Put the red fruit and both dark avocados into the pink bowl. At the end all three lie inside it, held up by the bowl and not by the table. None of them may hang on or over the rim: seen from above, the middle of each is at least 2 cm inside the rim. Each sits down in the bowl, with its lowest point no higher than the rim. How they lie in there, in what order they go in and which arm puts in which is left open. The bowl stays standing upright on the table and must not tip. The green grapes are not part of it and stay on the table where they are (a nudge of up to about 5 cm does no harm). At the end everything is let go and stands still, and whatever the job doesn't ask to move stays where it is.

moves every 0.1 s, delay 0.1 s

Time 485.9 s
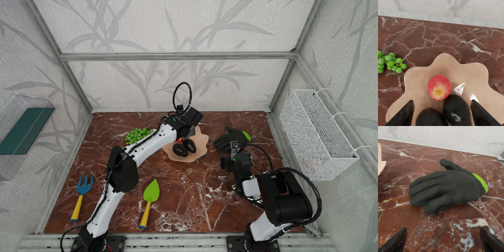C550 R554702378500545589599487506094 L490682402488572569599500517069

L500508499
L500506499
L500506499
L500505500
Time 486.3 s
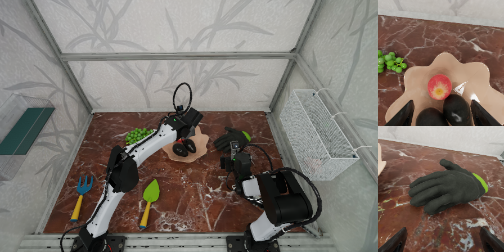C550 R554702378500545589599487506094 L490682402488572568599501517069

L501504500
L501503500
L501503500
L501503500
L501503500
L500503500
L501502500
hold
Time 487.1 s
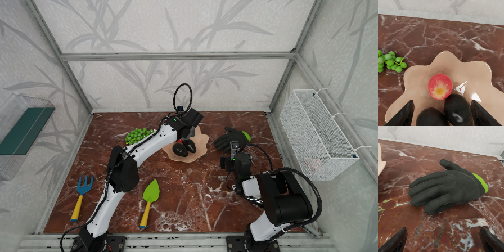C550 R554702378500545589599487506094 L490683402487572568599502517069

hold
hold
hold
hold
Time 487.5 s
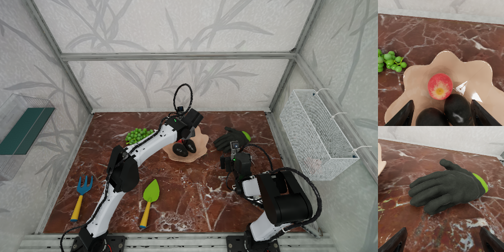C550 R554702378500545589599487506094 L490684402487573568599502517069

hold
hold
hold
hold
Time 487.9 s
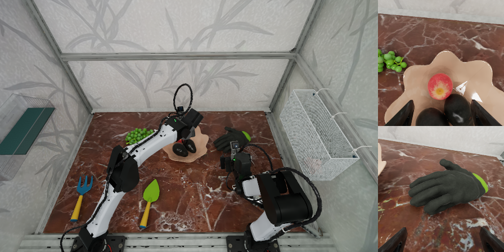C550 R554702378500545589599487506094 L490684402487573568599502517069

done
